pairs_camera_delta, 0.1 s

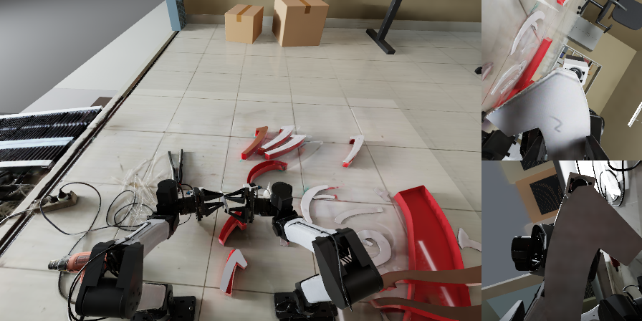R -44 149 737, -99 -6 10, 0 88 48, 60. L -72 139 766, 95 -12 29, -3 -96 -29, 33. Camera 854, 1 -67 -74

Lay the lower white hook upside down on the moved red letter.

R: position x=+0 y=+0 z=+0 grip=-9 | L: position x=+0 y=-1 z=-1 rotation rx=+0.8 ry=+0.0 rz=+0.1 grip=-4
